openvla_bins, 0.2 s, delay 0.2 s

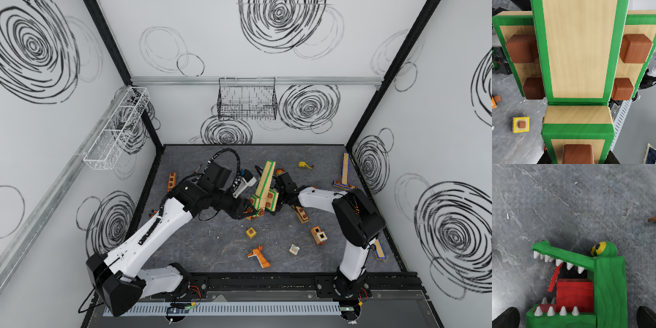R 105 177 971, -45 27 85, 47 -74 48, 90. L 16 153 678, 74 36 57, 51 23 -82, 32. Camera 886, 1 -64 -77

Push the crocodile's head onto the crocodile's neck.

128 128 128 128 128 128 253 128 128 128 128 128 128 50
